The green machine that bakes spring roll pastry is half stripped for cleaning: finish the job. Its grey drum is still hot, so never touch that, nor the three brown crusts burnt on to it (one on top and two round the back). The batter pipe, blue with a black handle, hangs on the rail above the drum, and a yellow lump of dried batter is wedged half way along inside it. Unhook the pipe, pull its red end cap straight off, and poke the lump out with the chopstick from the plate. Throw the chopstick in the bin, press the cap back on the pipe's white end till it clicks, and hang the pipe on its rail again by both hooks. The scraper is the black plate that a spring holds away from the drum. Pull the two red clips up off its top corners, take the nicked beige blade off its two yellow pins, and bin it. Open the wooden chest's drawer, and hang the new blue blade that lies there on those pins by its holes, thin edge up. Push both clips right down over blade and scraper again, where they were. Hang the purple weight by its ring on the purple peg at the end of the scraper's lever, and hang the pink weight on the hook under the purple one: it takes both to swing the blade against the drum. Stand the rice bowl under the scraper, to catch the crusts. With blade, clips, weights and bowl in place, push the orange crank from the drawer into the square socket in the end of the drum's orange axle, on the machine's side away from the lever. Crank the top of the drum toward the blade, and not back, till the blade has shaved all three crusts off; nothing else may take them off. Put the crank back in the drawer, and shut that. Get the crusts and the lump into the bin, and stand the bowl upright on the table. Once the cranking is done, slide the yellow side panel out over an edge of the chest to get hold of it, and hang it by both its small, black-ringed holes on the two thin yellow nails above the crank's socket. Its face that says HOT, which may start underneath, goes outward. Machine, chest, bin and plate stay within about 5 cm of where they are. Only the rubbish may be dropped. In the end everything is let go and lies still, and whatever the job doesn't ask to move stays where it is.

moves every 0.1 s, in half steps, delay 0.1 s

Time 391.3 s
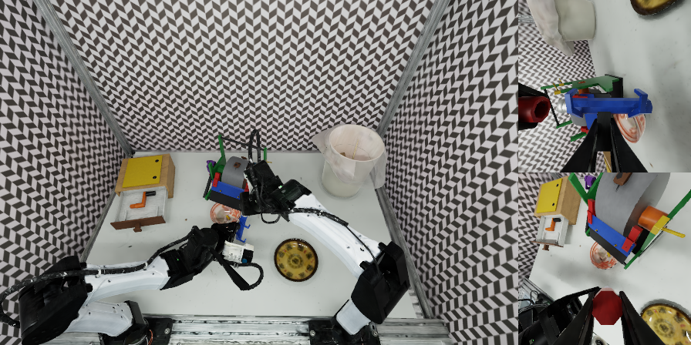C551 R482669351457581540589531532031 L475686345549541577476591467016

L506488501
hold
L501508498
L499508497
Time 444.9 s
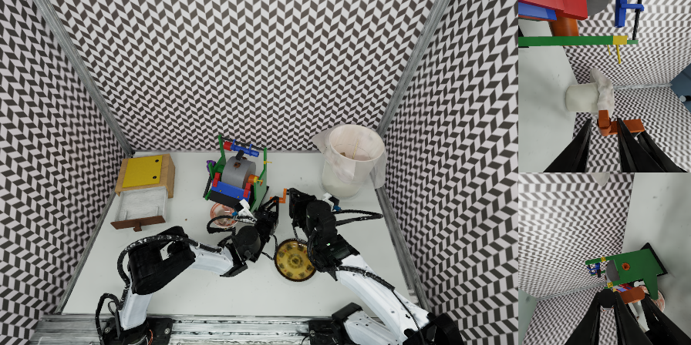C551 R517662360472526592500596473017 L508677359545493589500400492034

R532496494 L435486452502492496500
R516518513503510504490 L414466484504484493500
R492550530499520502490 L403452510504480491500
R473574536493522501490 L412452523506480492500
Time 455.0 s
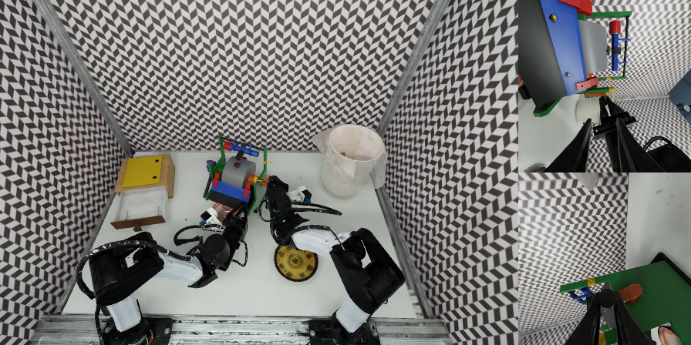C551 R505674383495524597491597476017 L482675357534494594502400493034

R489538468490494497490
R488540467488492496490
R488544465487492496490
R488548462485492495490
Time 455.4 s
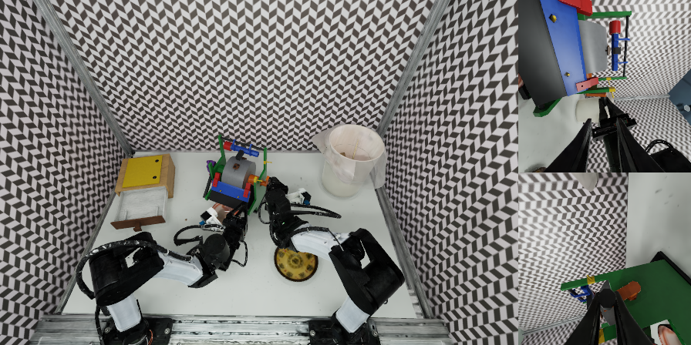C551 R505675381496522597490597477017 L482675357534494594502400493034

R488550462485492495490
R488554462483492494490
R488554465484492492490
R490556466484492492490
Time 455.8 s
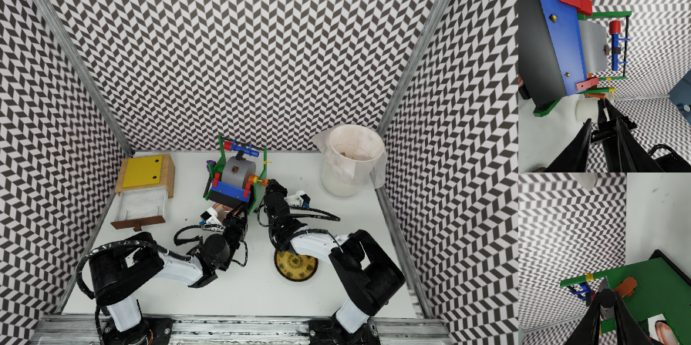C551 R504675380496522597490597477017 L482675357534494594502400493034

R491560464482492491490
R489562463482492491490
R491566464482492491490
R492568462480492490490
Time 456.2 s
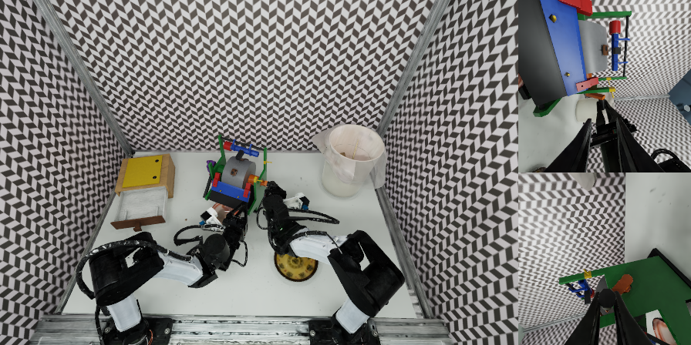C551 R503676378496522597490597478017 L482675357534494594502400493034

R493566465480492490490
R494568468480492490490
R496570469480492490490
R496572469480494490490
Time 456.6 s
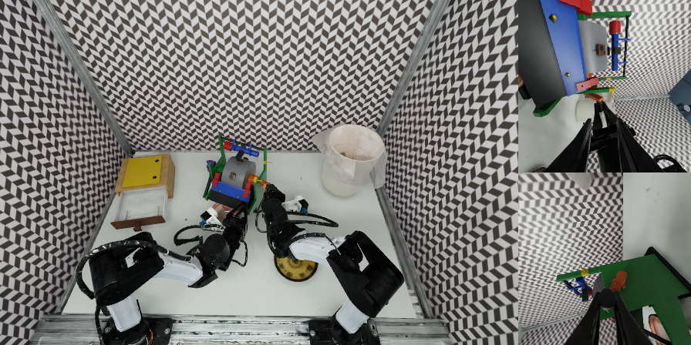C551 R503678376496522597490597477017 L482675357534494594502400493034

R497576470480494490490
R497576470481494488490
R498574472483494489490
R500574473483496489490
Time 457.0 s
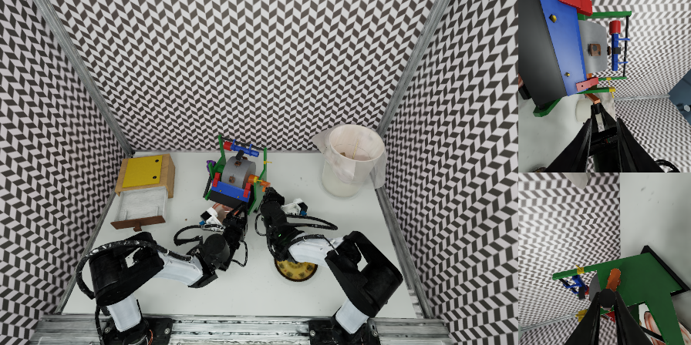C551 R502680374495523597490597476017 L482675357534494594502400493034

R501576476483496489490
R503576477483496489490
R504576479483496489490
R505578480481496488490
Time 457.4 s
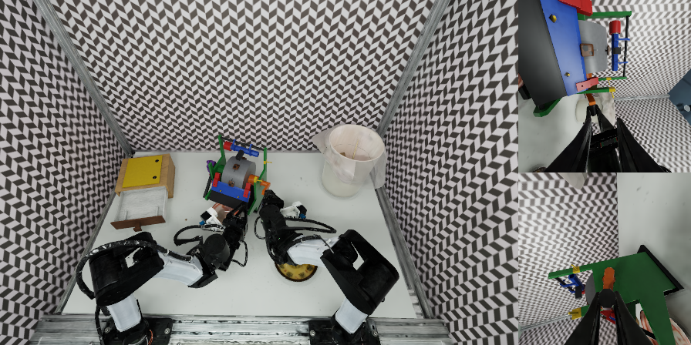C551 R501683373495523597490597477017 L482675357534494594502400493034

R505574480481496488490
R506574483483496489490
R509572487484496487490
R510572489486498488490
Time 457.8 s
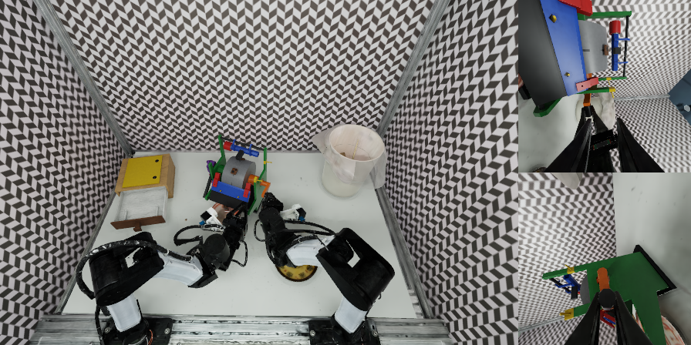C551 R501686373495524597489596476017 L482675357534494594502400493034

R511570492486498488490
R511566492487498489490
R511558492487498489490
R512552495489496490490
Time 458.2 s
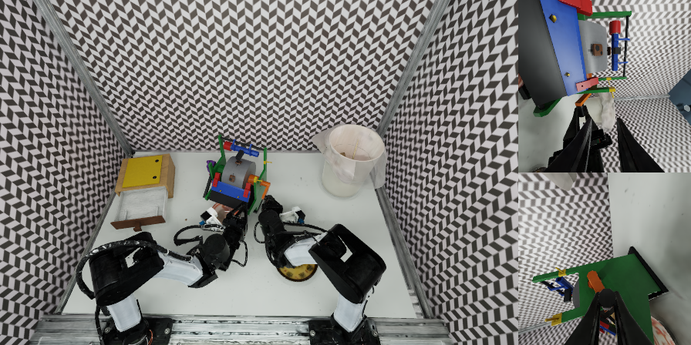C551 R501691373496524597490596475017 L482675357534494594502400493034

R514550498489498490490
R515550501491498491490
R514550503491498491490
R514548503491496491490
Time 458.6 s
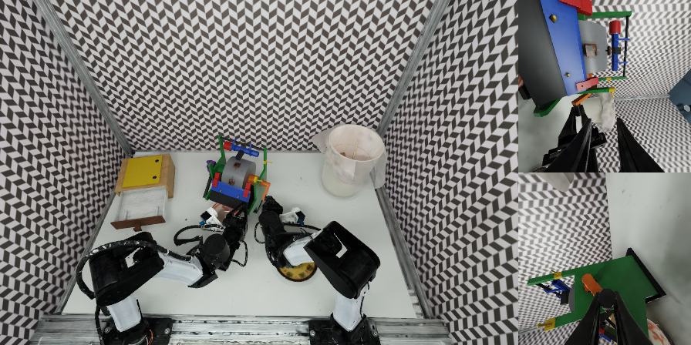C551 R502693374496524597489596476017 L482675357534494594502400493034

R514542503491496491490
R513538504493498492490
R513536506493498492490
R515534510495498493490
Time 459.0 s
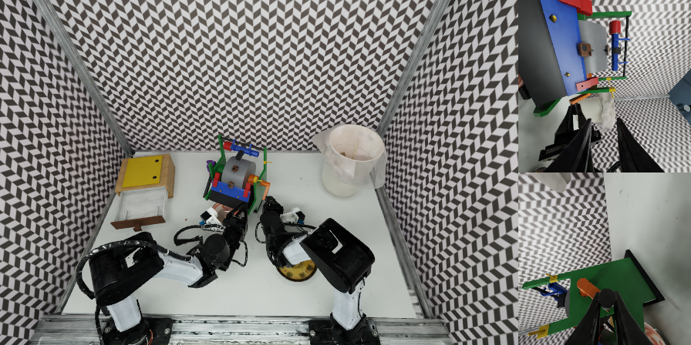C551 R502695375496524597488596476017 L482675357534494594502400493034

R516530513495498493490
R515528514495498493490
R514524512495500493490
R513520513496500494490
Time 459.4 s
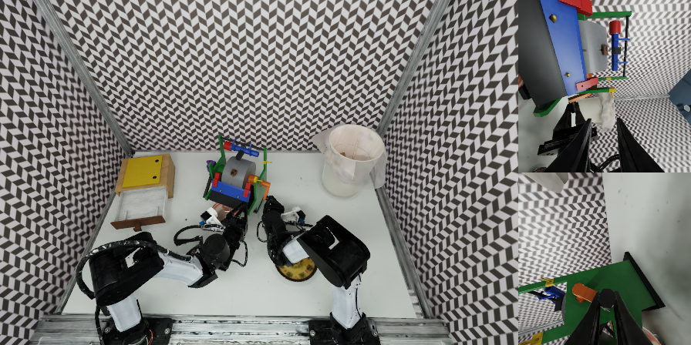C551 R503697377495523597488596476017 L482675357534494594502400493034

R515516514496500494490
R516512517
R515508519497500496490
R516506521499500497490
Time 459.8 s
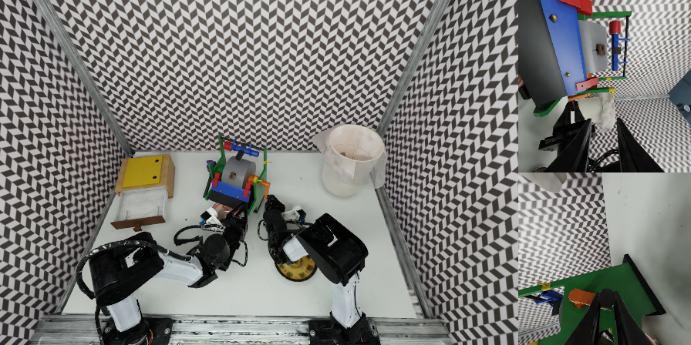C551 R504698379495523597489596476017 L482675357534494594502400493034

R514504521
R514500521501502498490
R513494520
R513492520504502500490
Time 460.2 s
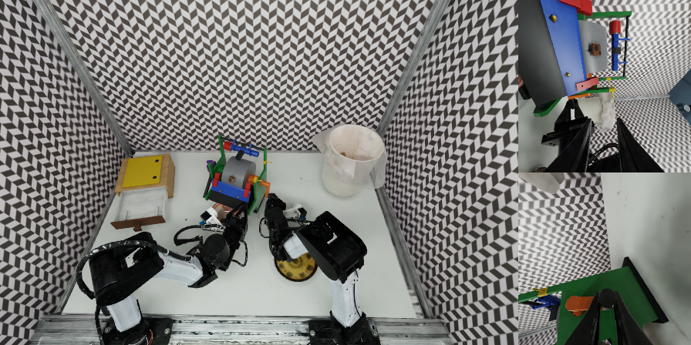C551 R505699381495524597488596476017 L482675357534494594502400493034

R513488522
R514486525506502501490
R512484521506502501490
R512480521506502501490
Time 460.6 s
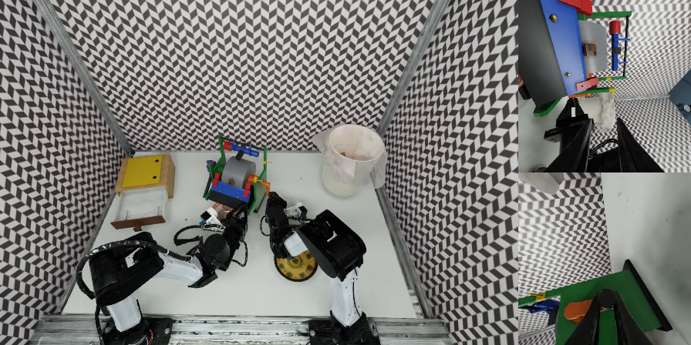C551 R506700383495524597489596476017 L482675357534494594502400493034

R512476521508502502490
R511472523508502502490
R512470526510502503490
R512466526509502504490
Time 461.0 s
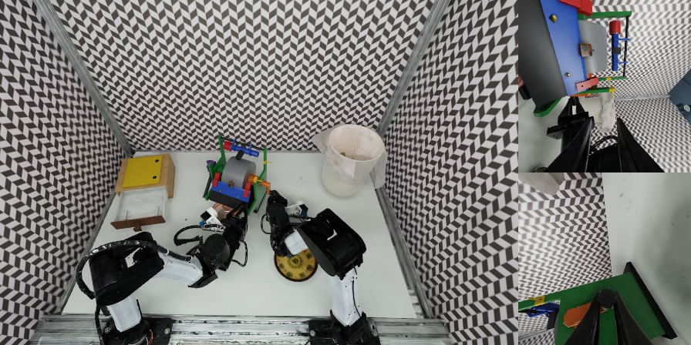C551 R506699385495524597489596476017 L482675357534494594502400493034

R511466523511502505490
R511462523512502504490
R511460523513502504490
R510456525513502506490
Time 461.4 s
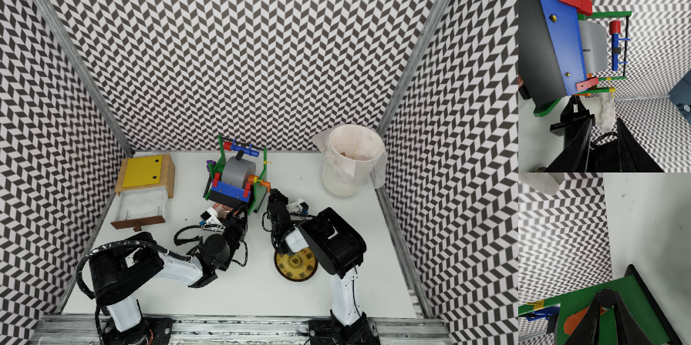C551 R507699387495524597489596476017 L482675357534494594502400493034

R509452527513502506490
R509450527514502507490
R508450524514502507490
R509446522514502507490
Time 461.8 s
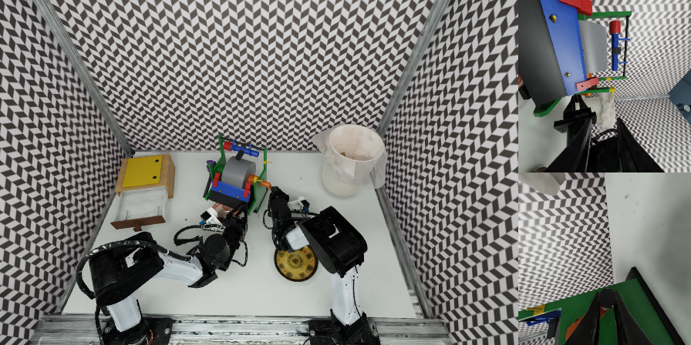C551 R508698389495524597490596476017 L482675357534494594502400493034

R509444522516502508490
R508440524516502508490
R506438523516502508490
R506436523516502508490
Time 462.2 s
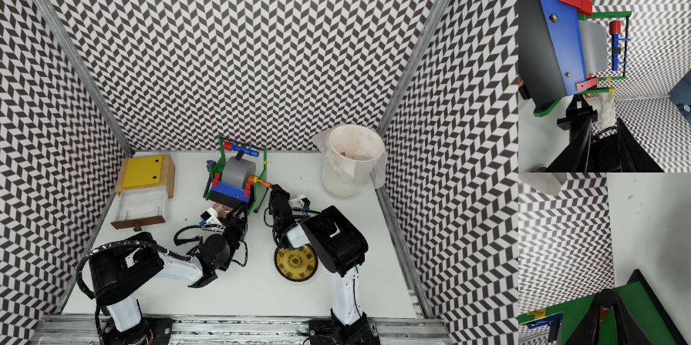C551 R509697391495524597490597476017 L482675357534494594502400493034

R507436521516502508490
R508436520516504508490
R509434518516502508490
R509432518515502510490
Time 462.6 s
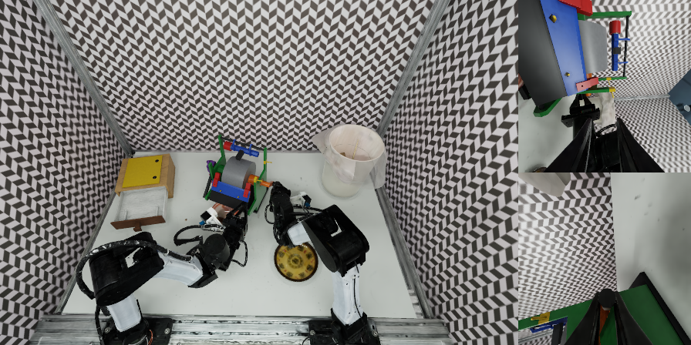C551 R510696393495522597490597477017 L482675357534494594502400493034

R509428518515502510490
R506426519515502510490
R505428516515502510490
R505426516515502510490
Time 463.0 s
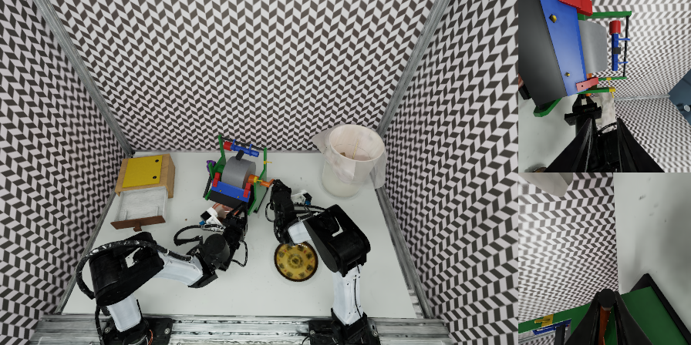C551 R510694394495522597490597478017 L482675357534494594502400493034

R506424514515502510490
R506420514515502510490
R505418516515502510490
R504416515517500511490
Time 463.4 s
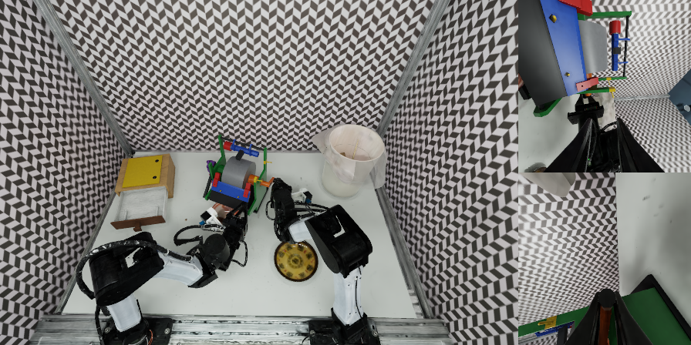C551 R511692395495522597490597477017 L482675357534494594502400493034

R504416513517500511490
R503416513517500511490
R504412511517500511490
R502410510517500511490
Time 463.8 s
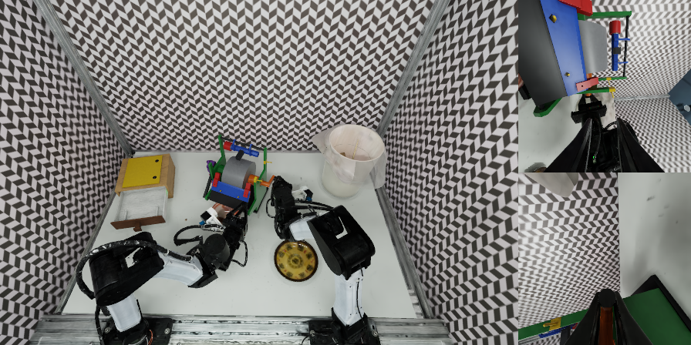C551 R511691395495523597490597477017 L482675357534494594502400493034

R501408507517500511490
R501406507517500511490
R499408506519500512490
R497410501517498511490
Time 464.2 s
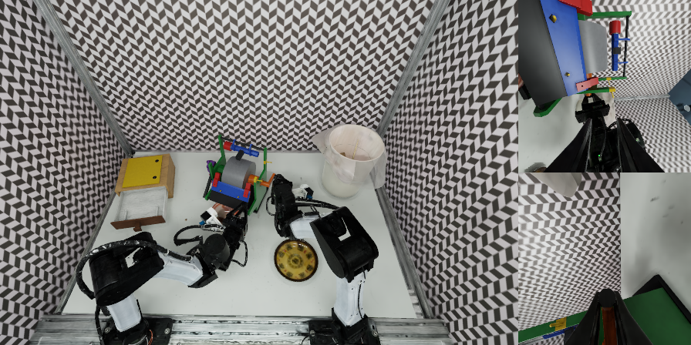C551 R511688396496523597490597476017 L482675357534494594502400493034

R496412498517498511490
R494414495515498510490
R493414492515498510490
R492418489513498509490
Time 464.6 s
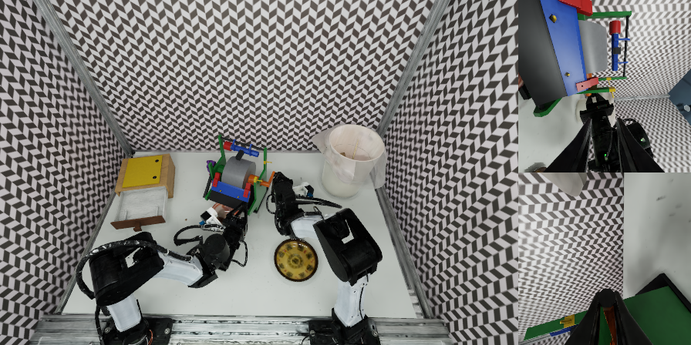C551 R511685396495523597490597477017 L482675357534494594502400493034

R492424489513498509490
R489430486511498510490
R488436483509498509490
R487440480507498508490
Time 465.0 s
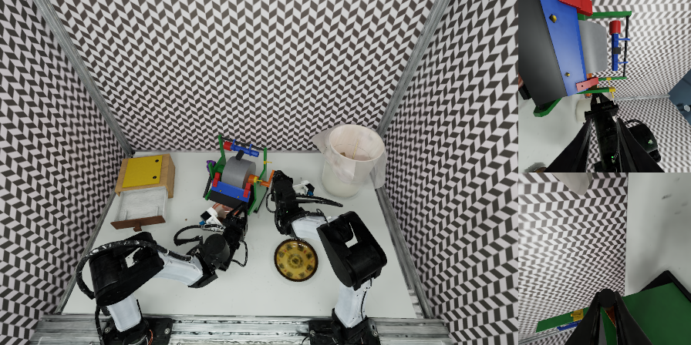C551 R511681395495523597490597477017 L482675357534494594502400493034

R487444478507496508490
R486450475505496507490
R487456478505496507490
R486462475504496506490
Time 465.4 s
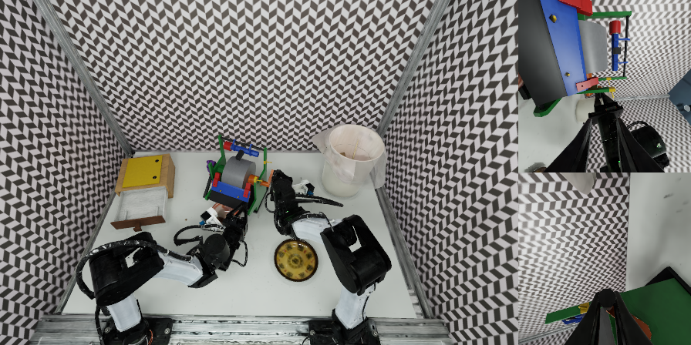C551 R510679393495523597491597477017 L482675357534494594502400493034

R485466472504496506490
R484470470504496506490
R483474467502494505490
R483478467500494504490
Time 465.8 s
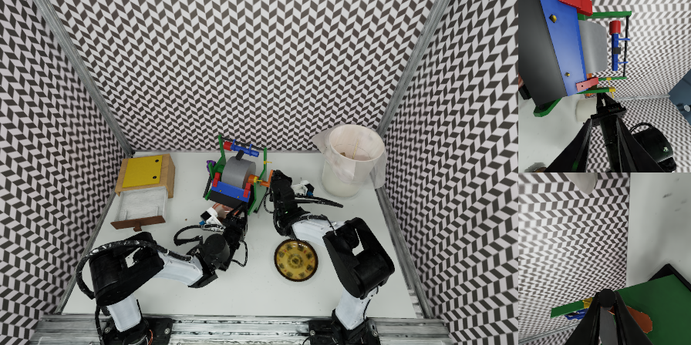C551 R509677391496523597491597476017 L482675357534494594502400493034

R484482470500494504490
R482488469500494504490
R483492467498494504490
R482496464498494504490
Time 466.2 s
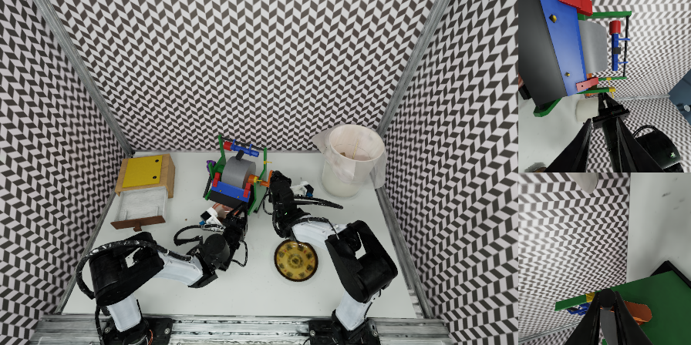C551 R508676389496523597490597476017 L482675357534494594502400493034

R480500463496492503490
R483504462496492500490
R483506467496492500490
R488504470496496503490
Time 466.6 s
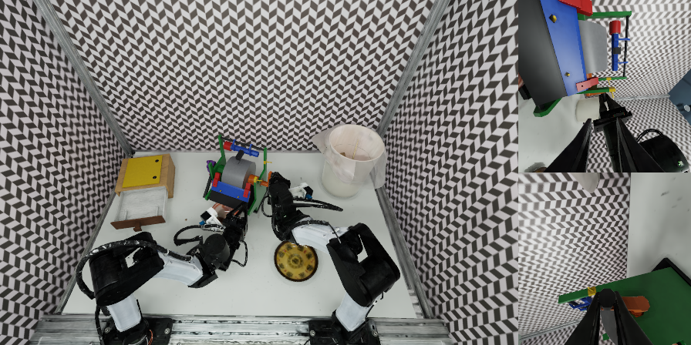C551 R507675387496523597491597477017 L482675357534494594502400493034

R494500472498498504490
R495500475
R495500475
R496500478
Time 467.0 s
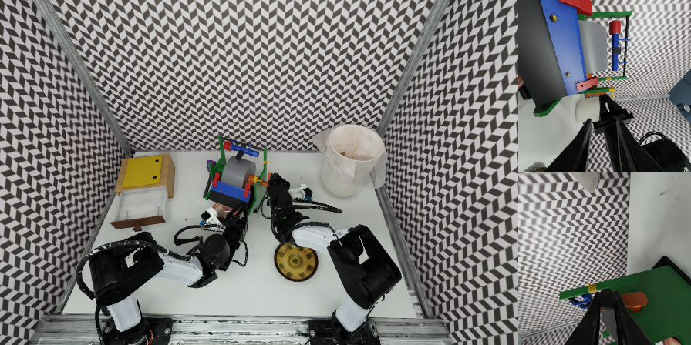C551 R507675386496523597490597477017 L482675357534494594502400493034

R496500480
R496500480
R496500480
R497502483
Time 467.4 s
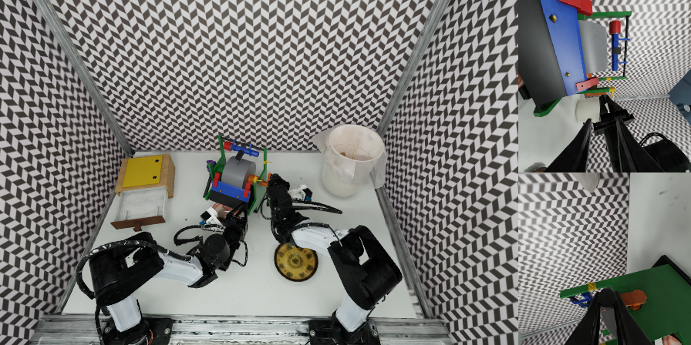C551 R506674385496523597490597477017 L482675357534494594502400493034

R500502491
hold
R504500500
hold
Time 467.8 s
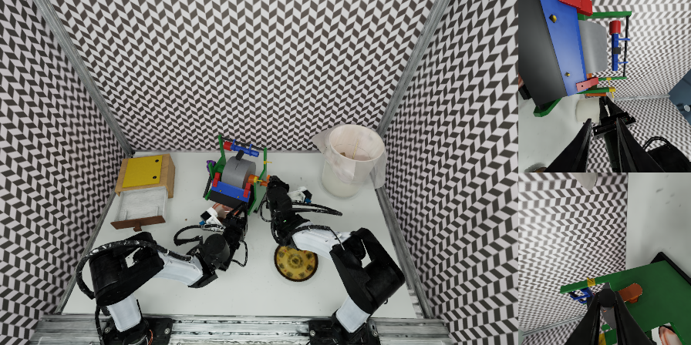C551 R506675383494523597490597476017 L482675357534494594502400493034

hold
R504500502
R504500502
R504500502
R504500502
R504500502
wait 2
R511500496
R520500492499504497490
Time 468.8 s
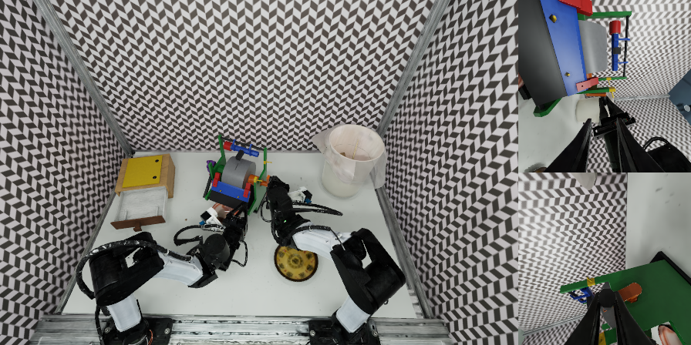C551 R506675383494524597489596476017 L482675357534494594502400493034

R518500491
R522498491
R529496492502508496490
R533496492502510496490
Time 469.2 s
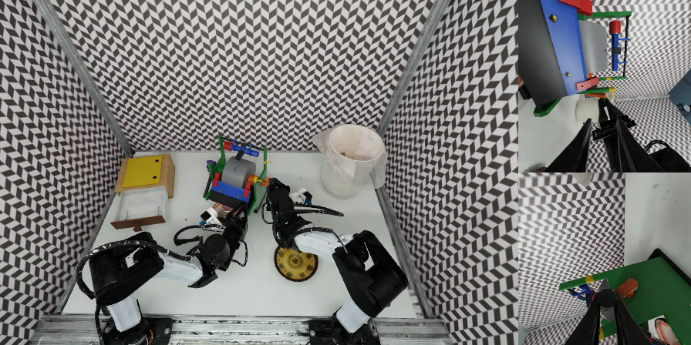C551 R505675381490525596489596474017 L482675357534494594502400493034

R539494493502512496490
R545492496503516495490
R539492497503514495490
R528494498503510495490
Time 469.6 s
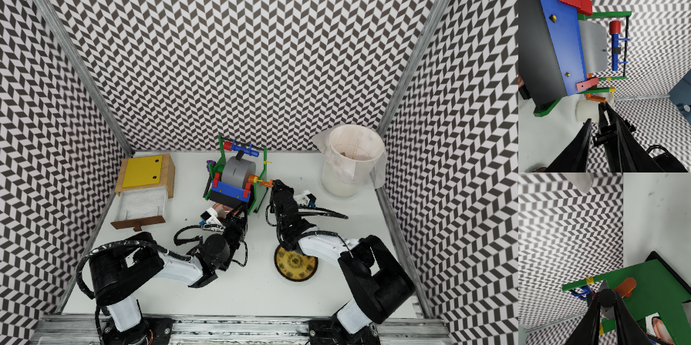C551 R509675379492525596489596474017 L482675357534494594502400493034

R522496500502510496490
R519498503502508496490
R515500505500508496490
R515504505501508494490
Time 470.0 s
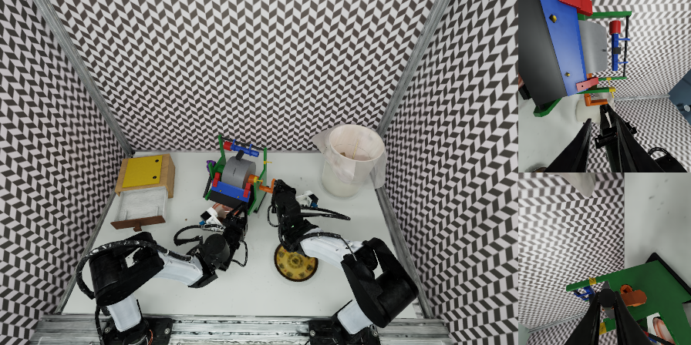C551 R510674378492524597488596475017 L482675357534494594502400493034

R515502505500508496490
R515502505500508496490
R513502504500508496490
R509502504500506496490
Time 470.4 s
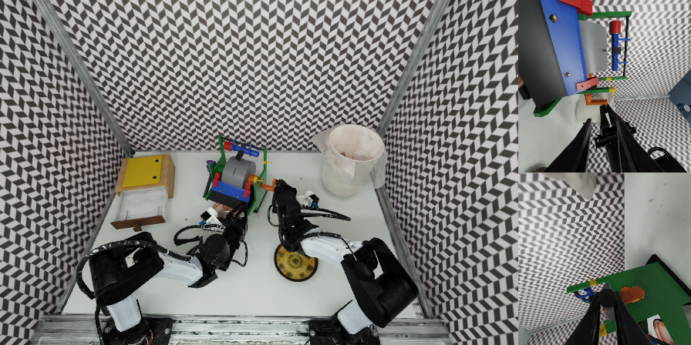C551 R511674379494524597488596475017 L482675357534494594502400493034

R504502502
hold
R499502502
R496504503
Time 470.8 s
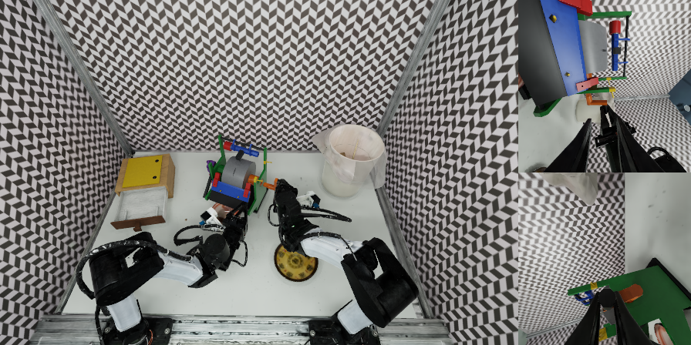C551 R512674379497524597489596476017 L482675357534494594502400493034

R496504503
R495502502
R496504503
R496502503
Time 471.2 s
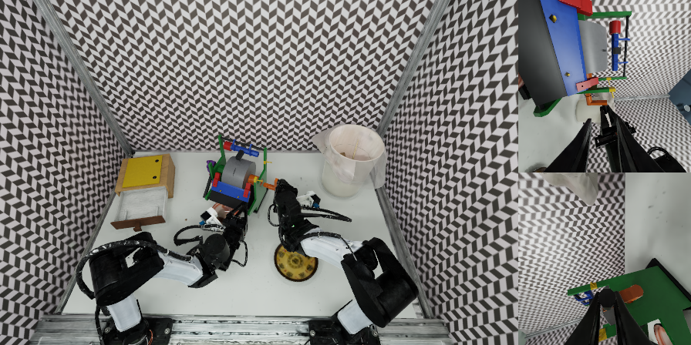C551 R512674379497524597489596476017 L482675357534494594502400493034

hold
R497498501
R497496501
hold
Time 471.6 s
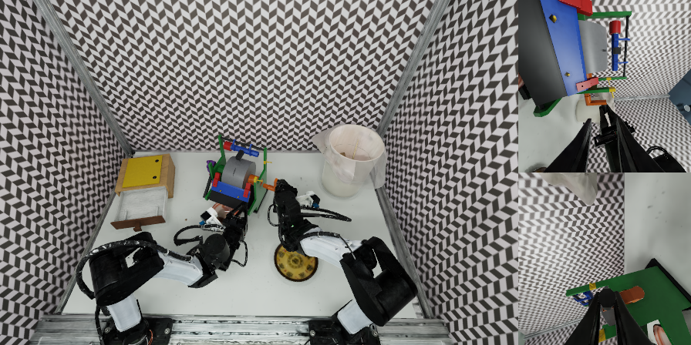C551 R512675379497524597489596476017 L482675357533494594502400493034

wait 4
R493500479
R488502458
R489500441
R492498427500498500490
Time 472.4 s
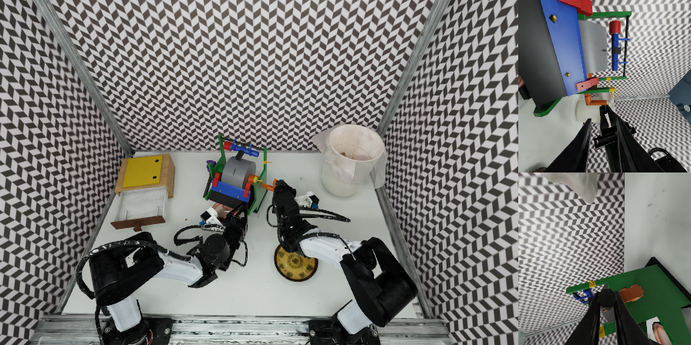C551 R510675377496524597490596475017 L482675357533494594502400493034

R511480429501494503490
R526470435501488503490
R533464447499484502490 L529498492500504500500
R528470458496478498490 L557498484501510498500
